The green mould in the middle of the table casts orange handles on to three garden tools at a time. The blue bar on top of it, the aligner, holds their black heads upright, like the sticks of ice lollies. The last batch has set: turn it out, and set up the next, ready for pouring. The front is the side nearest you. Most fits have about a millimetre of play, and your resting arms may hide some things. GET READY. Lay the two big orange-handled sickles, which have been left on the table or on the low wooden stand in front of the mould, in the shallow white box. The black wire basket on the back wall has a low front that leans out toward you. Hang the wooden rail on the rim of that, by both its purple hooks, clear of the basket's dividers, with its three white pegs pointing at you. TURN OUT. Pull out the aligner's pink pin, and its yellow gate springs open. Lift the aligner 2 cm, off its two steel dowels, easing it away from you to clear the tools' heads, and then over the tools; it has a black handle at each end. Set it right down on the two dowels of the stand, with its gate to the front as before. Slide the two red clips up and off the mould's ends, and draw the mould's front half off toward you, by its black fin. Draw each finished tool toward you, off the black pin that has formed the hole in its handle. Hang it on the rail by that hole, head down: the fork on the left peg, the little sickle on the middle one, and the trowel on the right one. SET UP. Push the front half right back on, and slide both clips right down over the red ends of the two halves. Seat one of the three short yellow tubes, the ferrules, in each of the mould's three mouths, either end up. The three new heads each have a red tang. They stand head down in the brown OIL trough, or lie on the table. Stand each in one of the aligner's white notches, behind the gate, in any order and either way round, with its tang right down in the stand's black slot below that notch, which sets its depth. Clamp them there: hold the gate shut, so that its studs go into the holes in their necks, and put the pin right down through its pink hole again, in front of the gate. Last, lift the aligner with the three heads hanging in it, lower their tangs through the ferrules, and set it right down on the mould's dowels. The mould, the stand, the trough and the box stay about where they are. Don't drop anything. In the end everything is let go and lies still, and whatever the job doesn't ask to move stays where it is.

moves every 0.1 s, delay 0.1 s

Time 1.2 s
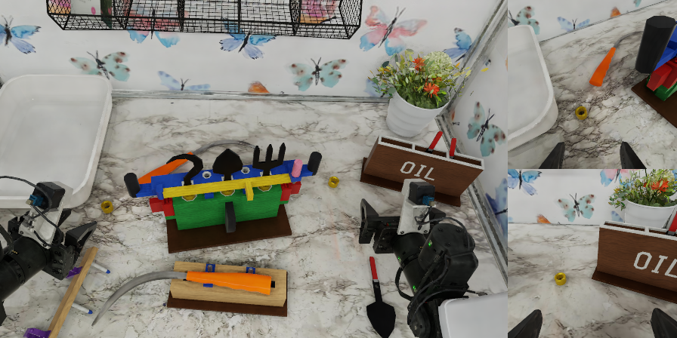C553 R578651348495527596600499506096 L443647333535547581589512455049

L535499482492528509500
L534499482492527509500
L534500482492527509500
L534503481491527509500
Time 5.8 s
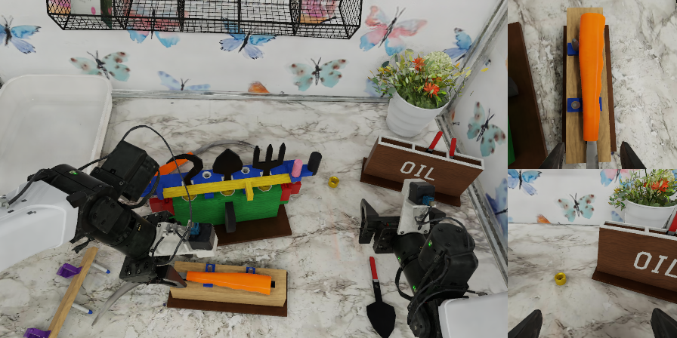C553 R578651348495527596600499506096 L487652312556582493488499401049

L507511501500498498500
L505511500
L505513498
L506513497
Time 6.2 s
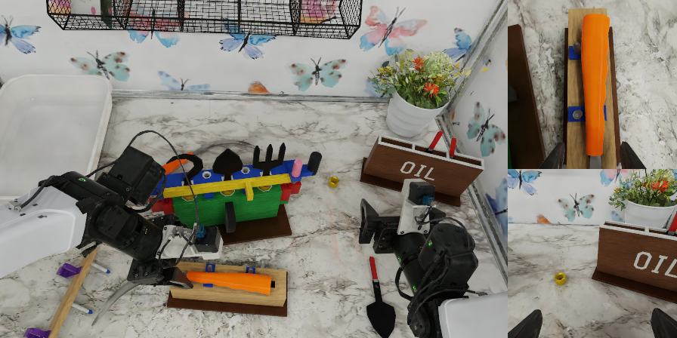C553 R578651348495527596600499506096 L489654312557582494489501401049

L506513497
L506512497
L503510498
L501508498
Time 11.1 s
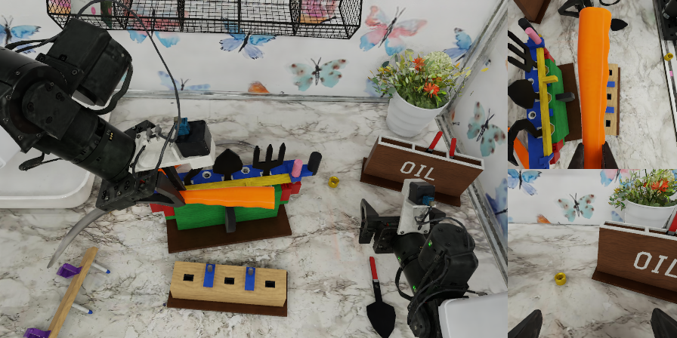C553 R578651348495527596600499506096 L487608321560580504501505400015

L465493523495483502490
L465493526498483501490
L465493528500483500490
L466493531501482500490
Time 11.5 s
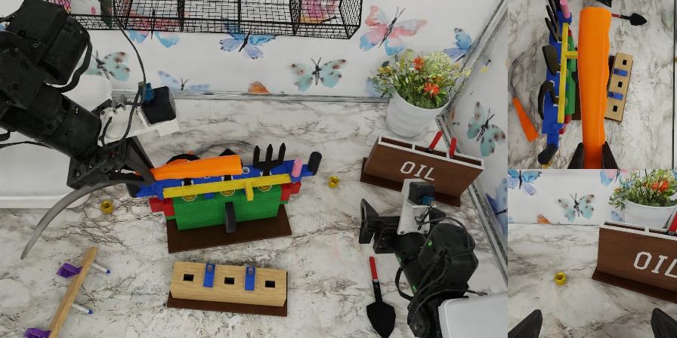C553 R578651348495527596600499506096 L476607329558581510518499402015

L466494533501482500490
L467493534502482501490
L467492536503482501490
L466491536504482501490
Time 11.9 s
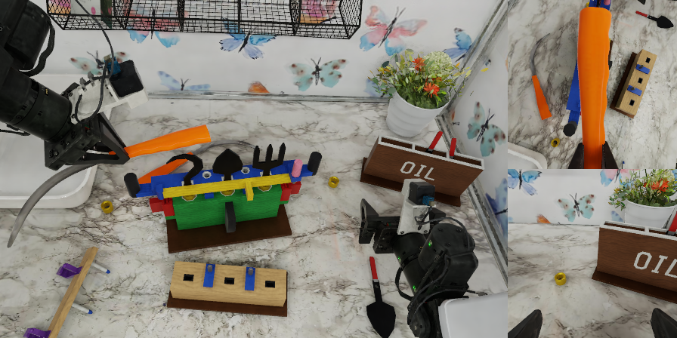C553 R578651348495527596600499506096 L465607338555581518536496407015

L466491536504482501490
L465492536504481501490
L465493537504481501490
L465494537504481501490
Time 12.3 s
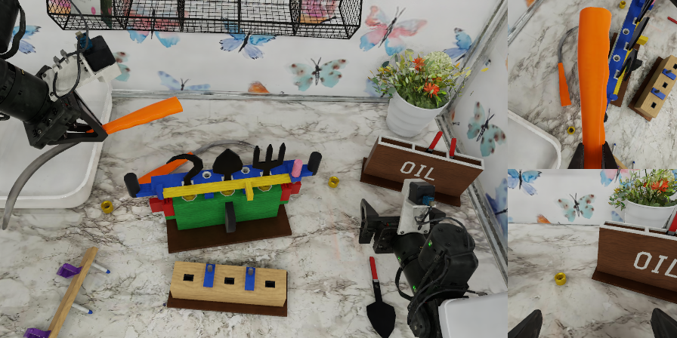C553 R578651348495527596600499506096 L455608348551582527552496415015

L464497538504481501490
L464500538504481501490
L463502538505481501490
L473498529505486501490
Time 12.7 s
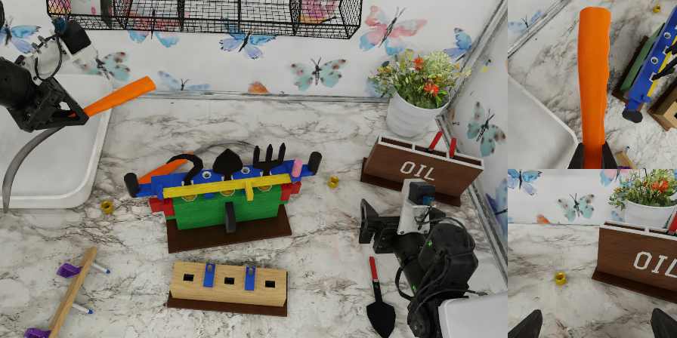C553 R578651348495527596600499506096 L445610358545582535566495425015

L474500529506486502490
L472502531506485502490
L467506535506483502490
L471506530505486502490
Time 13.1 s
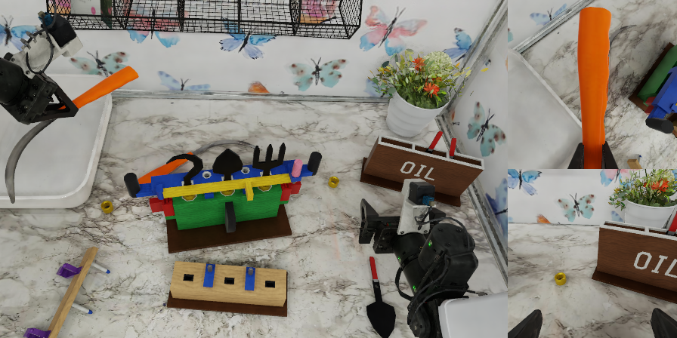C553 R578651348495527596600499506096 L438613365540582542575496435015

L471512529504486502490
L472515529504485502490
L469519532504484502490
L472515528504486502490
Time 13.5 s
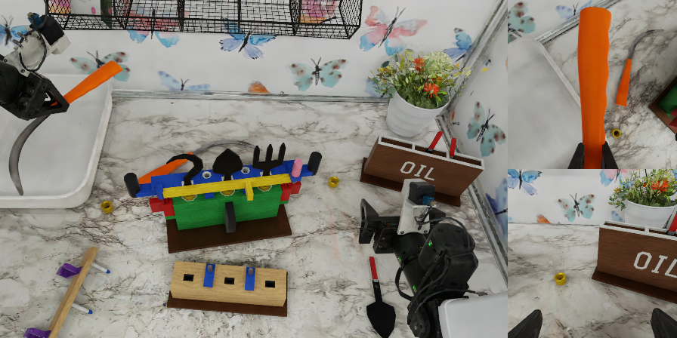C553 R578651348495527596600499506096 L431619372534582546583497445015

L471515529504486502490
L470515530505486502490
L467518533505484502490
L471514527505487502490
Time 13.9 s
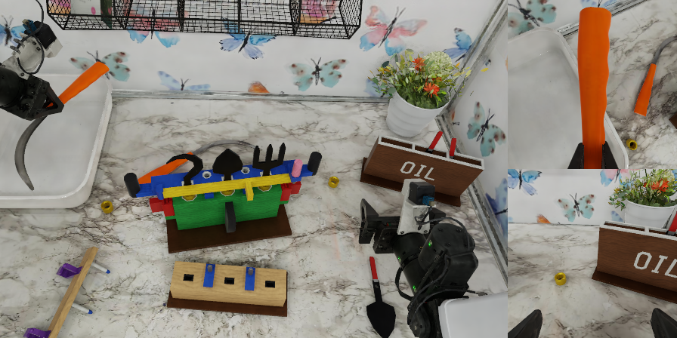C553 R578651348495527596600499506096 L425626379528582550589496455015

L470515528504486502490
L469515529505485502490
L466517534505484503490
L470510529505486503490
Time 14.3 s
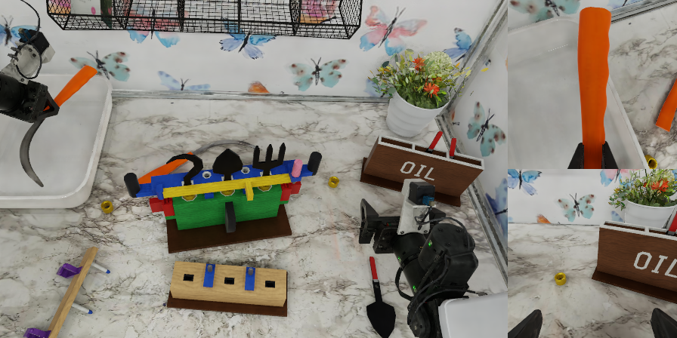C553 R578651348495527596600499506096 L418635385523583552594496466015

L470509529506486503490
L470507530507486503490
L469507532508486503490
L472515528508488503490
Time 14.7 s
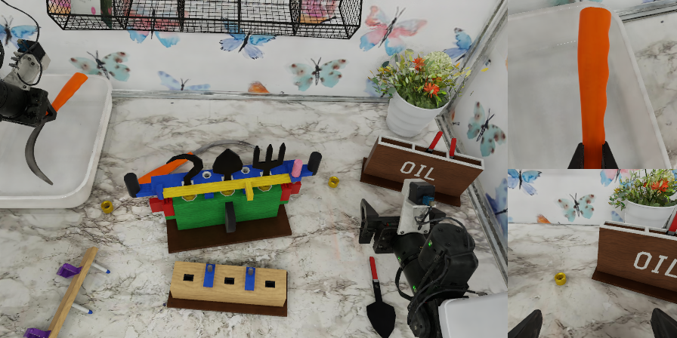C553 R578651348495527596600499506096 L412644390517584552597495477015

L477522522507491504490
L483525516507494504490
L487529513506496503490
L488529512506496503490
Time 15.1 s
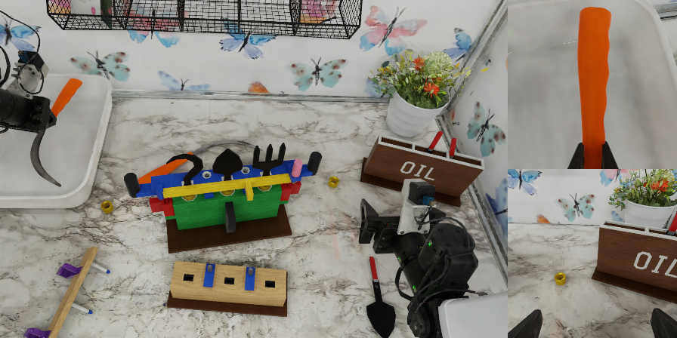C553 R578651348495527596600499506096 L408654394513583554598496483015

L488524513506497503490
L488517513507497504490
L488506513507497504490
L488503512506497504490
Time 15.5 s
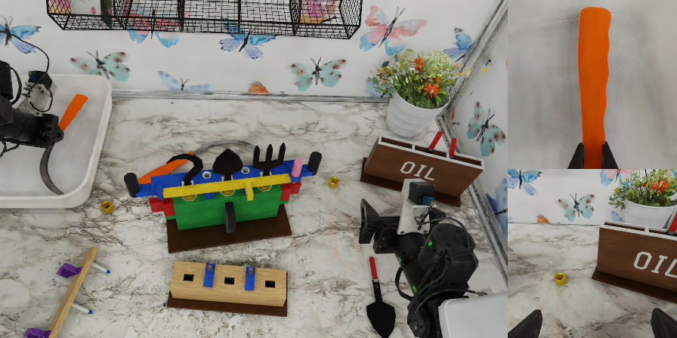C553 R578651348495527596600499506096 L408664394512583554599496483015

L489503511506497503490
L489506509505497503490
L490508507504497503490
L490507507503497503490
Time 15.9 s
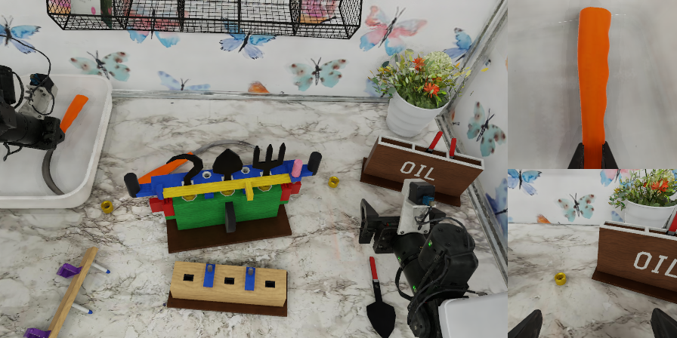C553 R578651348495527596600499506096 L408667395512582556599497484015

L490506507504497503490
L490505507504497503490
L490503507504497503490
L490501507503498502490
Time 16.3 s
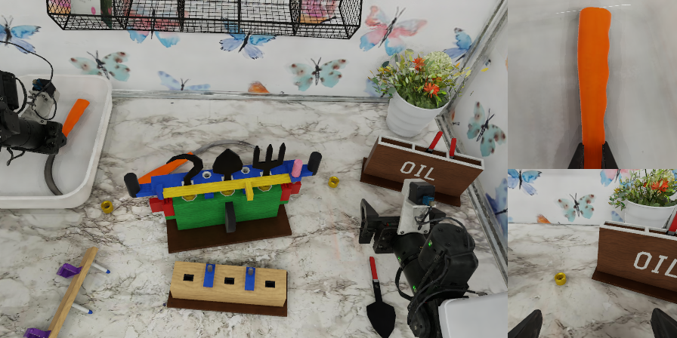C553 R578651348495527596600499506096 L408670395511582556599497484015

L491499507503498502490
L491498506503498502490
L491496506503498503490
L491496506503498502490
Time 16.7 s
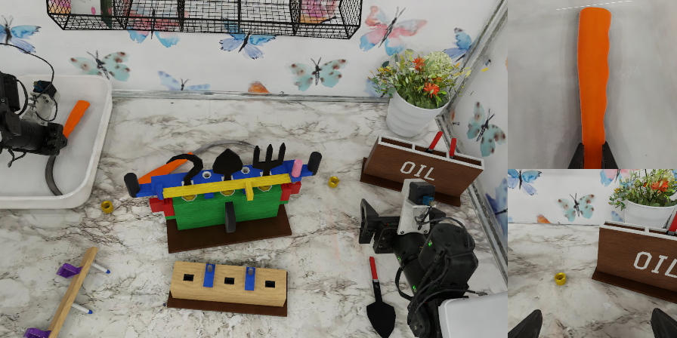C553 R578651348495527596600499506096 L408671395511582556599497484015

L491496506503498502490
L491496506503498502490
L491496506503498502490
L491496506503498502490
L491496506503498502490
L493496505503498502490
L495496505502499502490
L497496504
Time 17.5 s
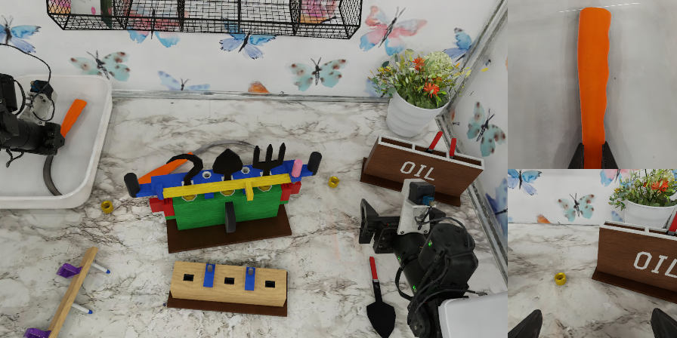C553 R578651348495527596600499506096 L406671396510581557599498485015

L498497504
L498497504
L499497504
L499497504
L499496504
L499496504
L499496503
L499496504
L499497504
L499496504
L499496503
L499496504
L499496504502500501526
L499496504502500501526
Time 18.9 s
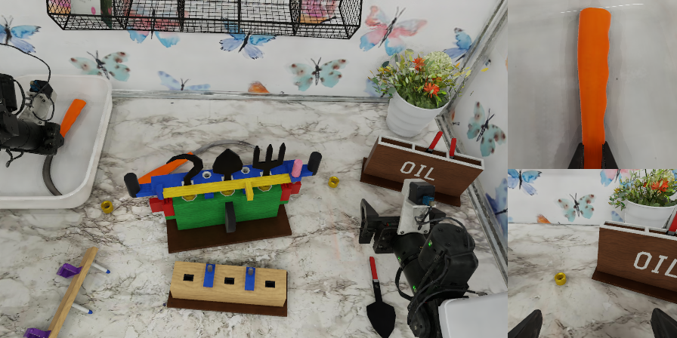C553 R578651348495527596600499506096 L406671396510581558599498486017

L499497503502500501521
L499498501
hold
hold
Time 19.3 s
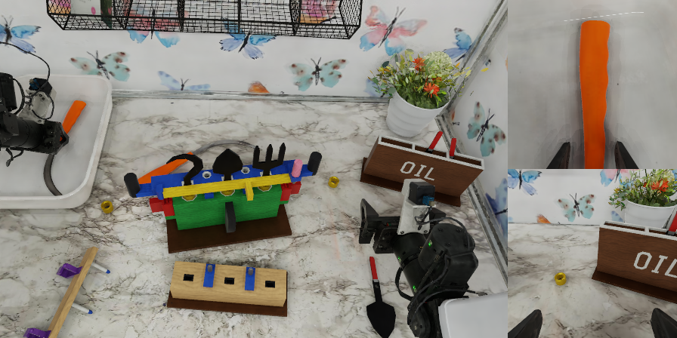C553 R578651348495527596600499506096 L405670397509580559599499486040

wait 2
L500485497
L500470496
L500451494
L499431495
L499416495
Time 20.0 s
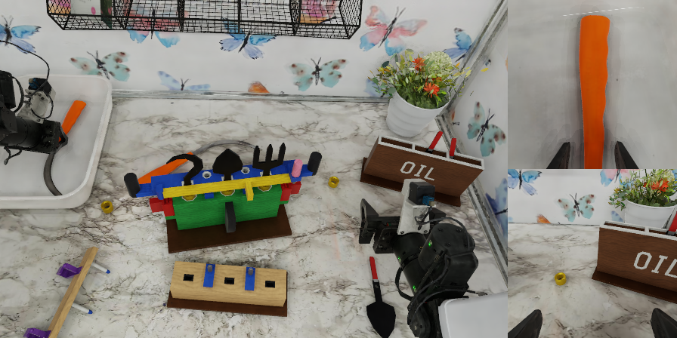C553 R578651348495527596600499506096 L405668396510582557599498486040

L500429495503500501500
L501433491
L517459486498505501508
L533474483496509501508
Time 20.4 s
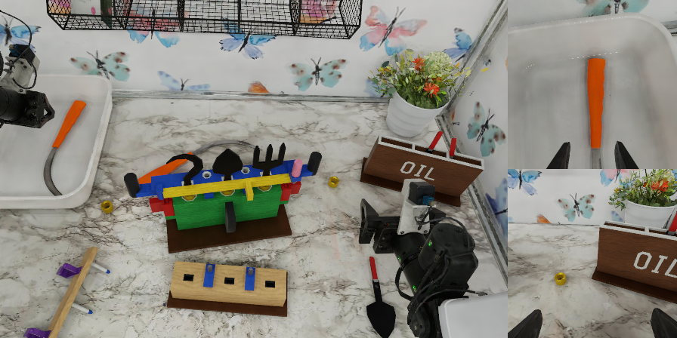C553 R578651348495527596600499506096 L404649397508579560599500486041

L534482484497510501505
L543483485499513501500
L548484485499515501500
L548484485500516501500
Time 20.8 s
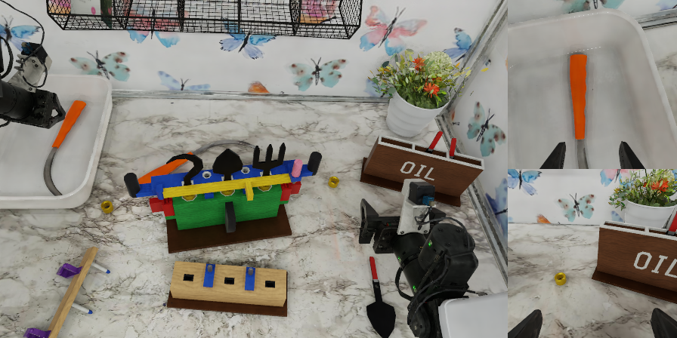C553 R578651348495527596600499506096 L412648394512582556598500479047

L552483486500517500500
L554484485500518500500
L552484484500517500500
L552487483500518500500
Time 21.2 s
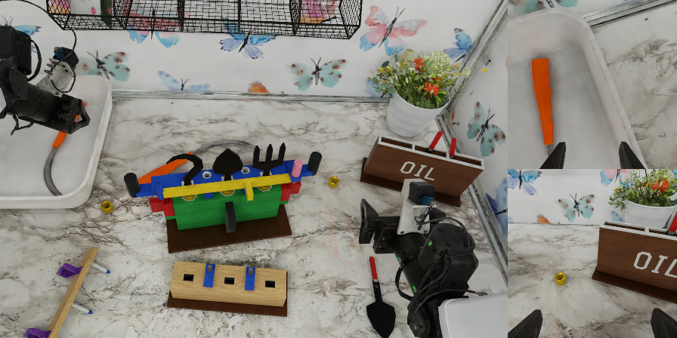C553 R578651348495527596600499506096 L426648392518583552594501466047

L552490483500518500500
L550491484500517499500
L550494483500517499500
L551497483500517499500
